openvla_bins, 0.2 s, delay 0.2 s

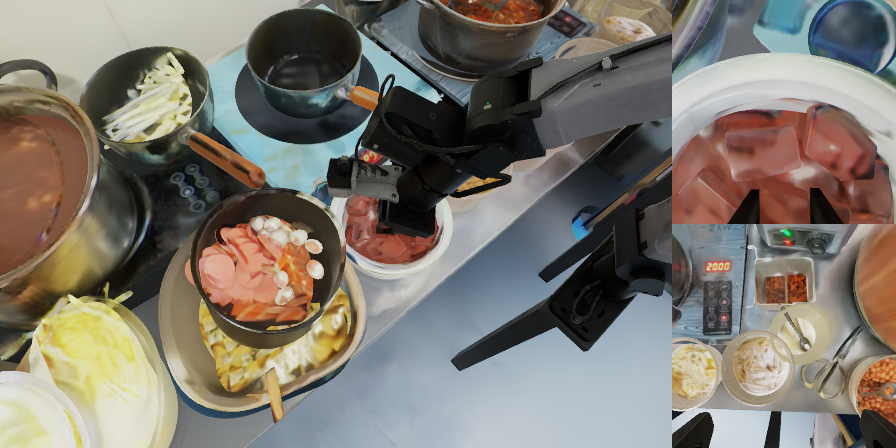R 614 -517 575, -31 10 94, 75 -58 31, 92. L 70 -6 591, -34 38 86, 15 -88 45, 30. Camera 591, 0 -45 -89

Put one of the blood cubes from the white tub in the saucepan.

128 128 128 128 128 128 255 128 127 126 128 128 128 56
